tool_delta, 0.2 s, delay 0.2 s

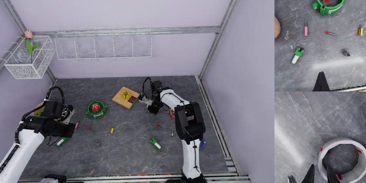R 87 856 532, -23 96 14, 50 -1 86, 23. L -337 725 335, 5 94 34, 99 0 -15, 0. Camera 888, 0 78 63, 100 1 0

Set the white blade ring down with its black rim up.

R499499507502499500501 L500500500500500500500
